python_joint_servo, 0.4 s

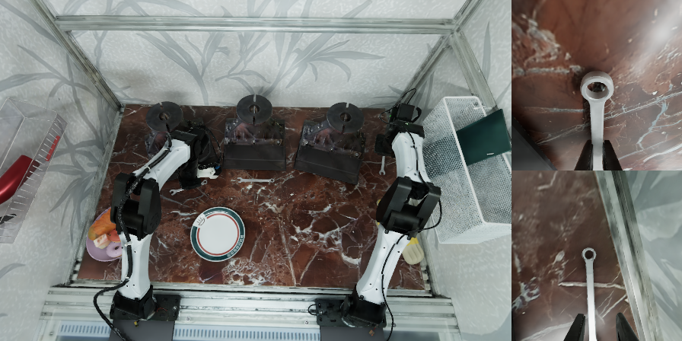R joints -16 142 126 -53 14 -5, 530 -496 56, 26 -33 -91, -27 -93 26, 27. L joints -15 134 106 -73 -11 52, 391 229 19, -15 22 -97, -92 -38 6, 8. Camera 28 -32 927, 43 2 -90, 3 -100 -1
right.servo_j([-0.273, 2.475, 2.193, -0.925, 0.247, -0.095])
right.gripper.move(0.027)
left.servo_j([-0.256, 2.344, 1.848, -1.266, -0.190, 0.902])
left.gripper.move(0.008)

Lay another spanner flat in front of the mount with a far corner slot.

right.servo_j([-0.270, 2.585, 2.372, -1.105, 0.270, -0.071])
left.servo_j([-0.251, 2.346, 1.848, -1.177, -0.165, 0.905])
left.gripper.move(0.000)
